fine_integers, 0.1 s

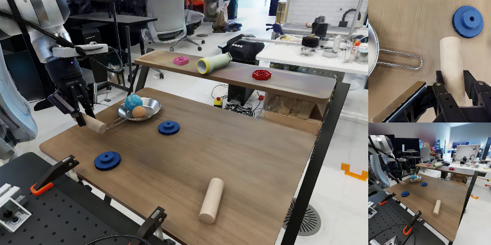R 450 227 65, -9 -43 -90, -96 -20 19, 29. Camera 185 -321 401, 65 53 -55, 61 -79 -4
45049,22710,6518,21420,-16751,2847,2916

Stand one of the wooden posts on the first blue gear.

43830,20583,8317,23304,-14468,611,41
